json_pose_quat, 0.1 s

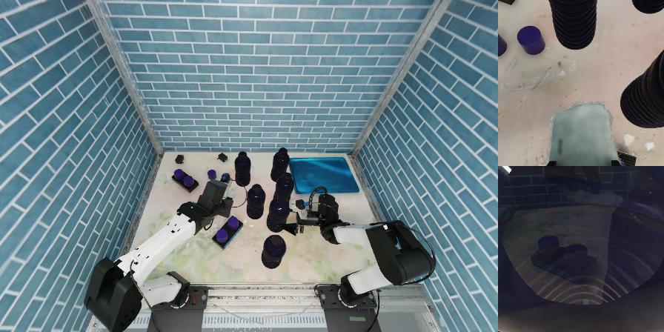R 256 -72 131, 14 98 -17, 99 -14 -1, 74. L 308 149 166, 65 -24 -72, -34 -94 0, 34. Camera -115 70 882, 65 -2 -76, -1 -100 2
{"right": {"position": [0.256, -0.072, 0.131], "rotation": [0.425, -0.578, -0.499, -0.486], "gripper": 0.074}, "left": {"position": [0.308, 0.149, 0.166], "rotation": [0.065, 0.914, -0.161, 0.365], "gripper": 0.034}}

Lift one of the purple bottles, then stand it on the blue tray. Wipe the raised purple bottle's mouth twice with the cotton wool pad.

{"right": {"gripper": 0.034}, "left": {"position": [0.350, 0.157, 0.163], "rotation": [0.081, 0.888, -0.170, 0.420], "gripper": 0.000}}
